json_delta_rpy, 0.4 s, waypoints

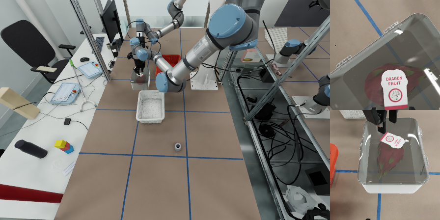R 633 -169 178, 1 49 -87, 100 -2 0, 70. L 620 60 150, 2 -3 -100, -58 -82 2, 47. Camera 337 1120 1022, 3 -58 -81, -100 -3 -2

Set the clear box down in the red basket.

{"right": {"position": {"x": 0.0, "y": 0.1, "z": 0.0}}, "left": {"position": {"x": 5.0, "y": 30.6, "z": 2.6}, "rotation": {"roll": -4.4, "pitch": -3.1, "yaw": -11.0}, "grip": 0.00}}
